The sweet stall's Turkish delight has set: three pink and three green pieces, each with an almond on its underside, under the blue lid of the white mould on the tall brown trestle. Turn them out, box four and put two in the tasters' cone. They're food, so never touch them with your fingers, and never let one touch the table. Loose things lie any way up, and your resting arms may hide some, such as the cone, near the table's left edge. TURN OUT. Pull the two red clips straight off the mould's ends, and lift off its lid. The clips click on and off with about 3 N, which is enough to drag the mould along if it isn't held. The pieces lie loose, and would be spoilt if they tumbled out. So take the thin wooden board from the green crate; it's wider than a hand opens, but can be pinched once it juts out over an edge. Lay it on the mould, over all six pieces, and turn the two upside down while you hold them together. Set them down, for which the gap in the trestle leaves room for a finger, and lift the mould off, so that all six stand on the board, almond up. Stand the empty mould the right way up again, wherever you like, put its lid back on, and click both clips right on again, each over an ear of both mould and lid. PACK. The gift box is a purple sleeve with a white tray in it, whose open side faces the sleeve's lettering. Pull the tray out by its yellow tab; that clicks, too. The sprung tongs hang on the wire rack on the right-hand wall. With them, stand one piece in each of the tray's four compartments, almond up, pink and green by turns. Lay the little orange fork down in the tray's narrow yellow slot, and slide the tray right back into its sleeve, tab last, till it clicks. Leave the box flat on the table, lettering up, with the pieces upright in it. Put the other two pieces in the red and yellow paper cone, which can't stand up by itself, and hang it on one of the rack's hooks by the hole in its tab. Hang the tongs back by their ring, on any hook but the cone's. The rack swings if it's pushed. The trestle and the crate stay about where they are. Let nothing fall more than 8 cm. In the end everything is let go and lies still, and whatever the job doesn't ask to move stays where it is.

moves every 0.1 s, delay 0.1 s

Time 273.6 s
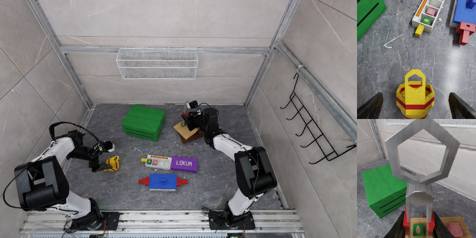C550 R508668404437526573577505564030 L413701352562577514525498403088

R494509506
R494511505501500501500
R494511504
R494513502
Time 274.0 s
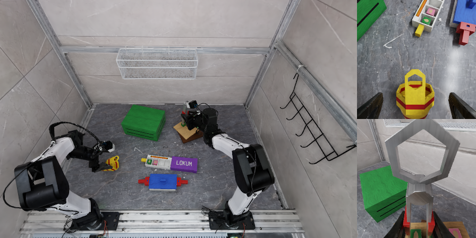C550 R507669406437524574577504564030 L413701352562577514525498403088

R495516500
R497518499
R497520498
R498521497
